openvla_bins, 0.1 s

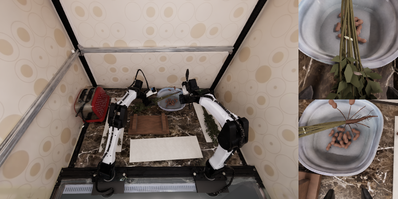R 247 0 901, -10 9 99, 99 -13 11, 34. L 25 2 1037, 73 28 62, 19 79 -58, 94. Camera 896, 0 -64 -77

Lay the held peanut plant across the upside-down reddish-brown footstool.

128 128 128 128 128 128 95 128 128 128 128 126 130 255
